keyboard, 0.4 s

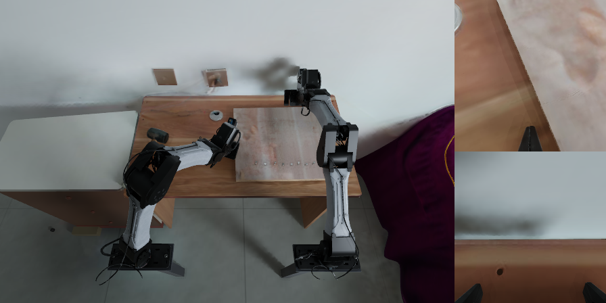R 298 860 762, 0 75 66, 100 0 0, 94. L -6 886 532, 22 78 59, 93 1 -36, 0. Camera 905, -2 87 49, 100 2 0

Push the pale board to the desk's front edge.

L> d29 f1 s1 e2 l3
